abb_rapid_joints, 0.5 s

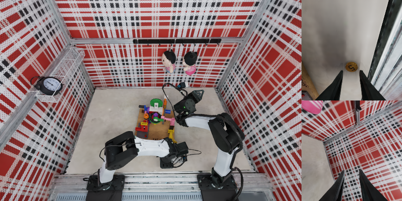R joints 31 108 61 81 84 -99, 419 -246 295, 59 -81 5, -37 -21 91, 35. L joints -74 113 72 -49 -2 16, 103 -31 25, 3 -1 -100, -100 0 -3, 40. Camera -126 56 880, 64 0 -77, -1 -100 0
T_ROB_R: MoveAbsJ [31.1,107.8,60.7,81.4,84.4,-98.9], vmax, fine, tool0;
T_ROB_R: g_MoveTo 34.8;
T_ROB_L: MoveAbsJ [-73.5,112.6,72.5,-49.1,-1.9,16.0], vmax, fine, tool0;
T_ROB_L: g_MoveTo 40.0;

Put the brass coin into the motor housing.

T_ROB_R: g_MoveTo 35.5;
T_ROB_L: MoveAbsJ [-73.7,113.9,70.8,-45.2,-2.1,16.4], vmax, fine, tool0;
